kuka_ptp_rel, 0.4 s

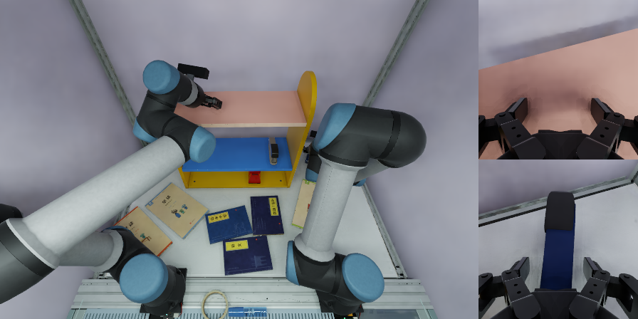R joints -196 -58 124 -191 -92 3, 622 -350 44, 54 -19 -82, -33 -94 -1, 68. L joints -216 -106 113 -139 -79 -12, 519 152 432, 65 -23 -73, -34 -94 0, 78. Camera -133 32 898, 64 1 -77, 0 -100 -1

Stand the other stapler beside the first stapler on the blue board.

R: PTP_REL {A1 -0.04, A2 0.83, A3 -0.44, A4 -0.40, A5 0.02, A6 -0.03}
R: GRIP(68.3)
L: GRIP(78.3)
